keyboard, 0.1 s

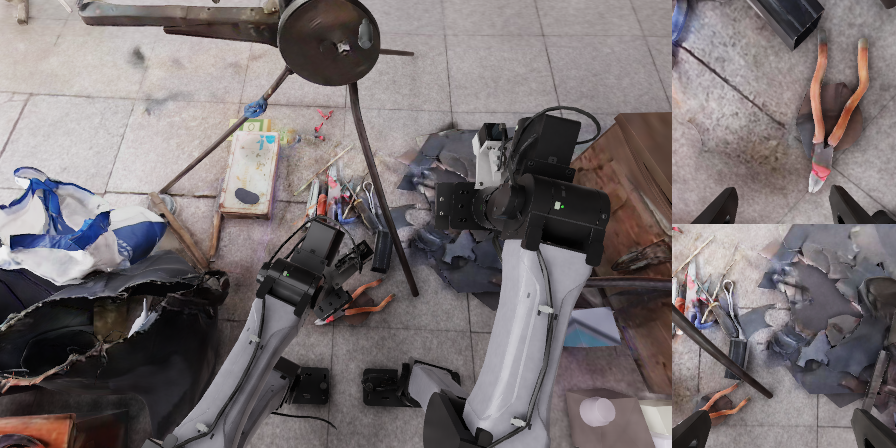R 216 527 253, 2 89 45, 100 -1 -4, 92. L -12 714 165, 22 95 20, 58 4 -81, 62. Camera 823, 0 92 39, 100 0 0

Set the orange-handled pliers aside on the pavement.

L> d6 f11 s3 e2 x1
